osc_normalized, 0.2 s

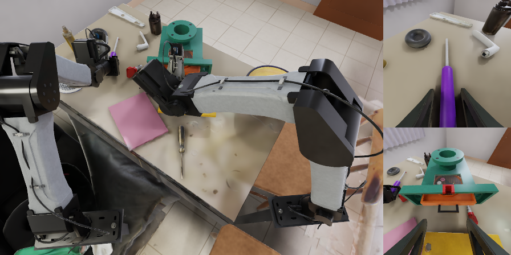R 394 38 129, 86 -10 -51, -12 -99 -1, 72. L 595 295 13, 83 -8 -55, -9 -100 0, 49. Camera -26 46 605, 46 -7 -89, -8 -100 4

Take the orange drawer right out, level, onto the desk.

[0.072, 0.008, -0.059, 0.024, 0.009, 0.014, -0.56, -0.049, 0.025, 0.106, 0.004, 0.015, 0.003, -0.09]
